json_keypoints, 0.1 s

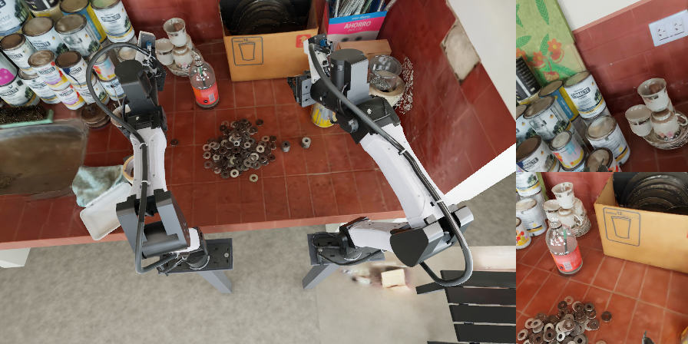R 347 -80 375, 83 41 -37, 41 -91 -9, 45. L 445 323 382, 98 20 -3, 17 -89 -42, 2. Camera -198 44 902, 47 -1 -88, -5 -100 -2
{"right": {"points": [246.5, -129.4, 419.8, 333.4, -51.0, 378.0, 359.7, -109.8, 372.3]}, "left": {"points": [327.1, 299.6, 385.8, 446.5, 313.3, 377.1, 442.8, 333.3, 386.5]}}

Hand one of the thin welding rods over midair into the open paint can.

{"right": {"points": [252.8, -113.5, 422.4, 330.2, -24.1, 384.8, 363.6, -77.9, 379.3]}, "left": {"points": [319.2, 285.7, 423.1, 438.4, 302.0, 418.7, 434.6, 319.9, 426.6]}}
